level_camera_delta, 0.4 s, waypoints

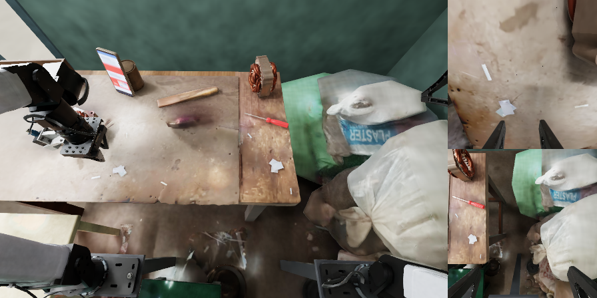R 364 240 214, 1 88 47, 100 1 -3, 95. L -336 482 240, 1 100 -4, 1 4 100, 37. Camera 543, -1 89 46, 100 1 0

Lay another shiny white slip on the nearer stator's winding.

R500500500 L525540473505475502501
